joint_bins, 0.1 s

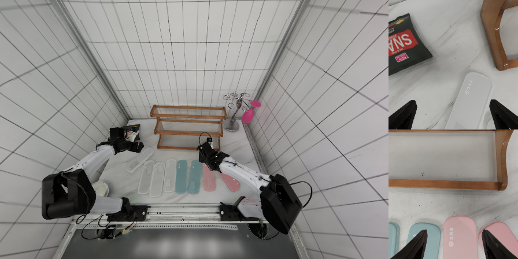R joints 38 80 49 -27 20 33, 303 -148 110, 60 1 -80, -2 -100 -3, 70. L joints 9 85 56 -25 7 22, 378 342 124, 58 -4 -81, -23 -96 -12, 93. Camera -55 -59 791, 65 0 -76, 0 -100 0

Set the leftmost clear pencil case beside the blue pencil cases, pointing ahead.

139 143 149 108 119 140 192 127 139 144 105 123 141 255
